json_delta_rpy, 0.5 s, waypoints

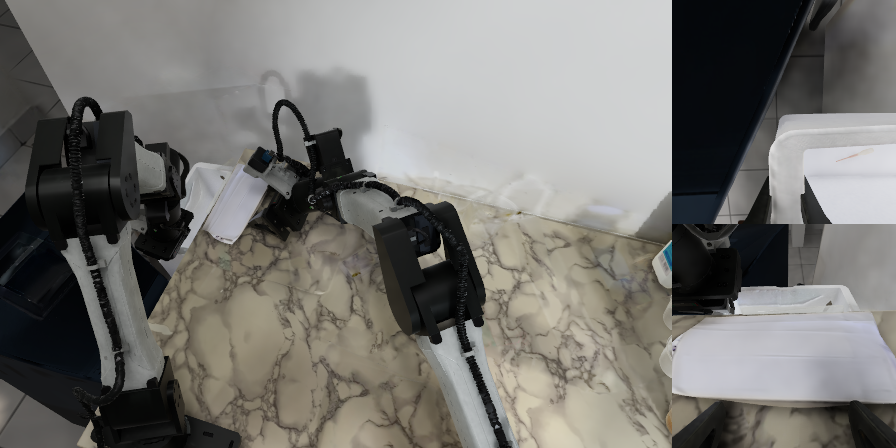R 419 254 13, 2 83 -56, 100 -2 0, 86. L 316 423 -70, 2 24 -97, 100 0 2, 16. Camera -100 -45 759, 56 17 -81, 30 -96 0

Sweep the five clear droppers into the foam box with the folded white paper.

{"right": {"position": {"x": 5.1, "y": 8.2, "z": -17.3}, "rotation": {"roll": -2.4, "pitch": 0.4, "yaw": -3.2}, "grip": 0.90}, "left": {"position": {"x": 0.2, "y": 0.1, "z": 0.1}, "grip": 0.02}}
